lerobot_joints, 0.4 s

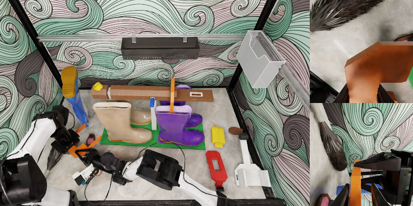R joints 70 143 83 62 1 -88, 217 306 113, 35 93 5, 1 -6 100, 35. L joints 8 85 66 -72 -2 -46, 241 347 116, -2 3 -100, 81 -58 -4, 40. Camera -127 -56 888, 64 1 -77, 0 -100 -1
{"right_j1.pos": 70.2, "right_j2.pos": 142.6, "right_j3.pos": 82.9, "right_j4.pos": 62.0, "right_j5.pos": 1.0, "right_j6.pos": -87.6, "right_grip.pos": 38, "left_j1.pos": 7.9, "left_j2.pos": 85.1, "left_j3.pos": 65.7, "left_j4.pos": -72.0, "left_j5.pos": -2.5, "left_j6.pos": -45.6, "left_grip.pos": 42}

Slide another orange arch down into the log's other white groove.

{"right_j1.pos": 70.0, "right_j2.pos": 144.7, "right_j3.pos": 87.5, "right_j4.pos": 58.2, "right_j5.pos": 1.0, "right_j6.pos": -87.3, "right_grip.pos": 39, "left_j1.pos": 7.9, "left_j2.pos": 85.1, "left_j3.pos": 65.7, "left_j4.pos": -72.0, "left_j5.pos": -2.5, "left_j6.pos": -45.6, "left_grip.pos": 0}
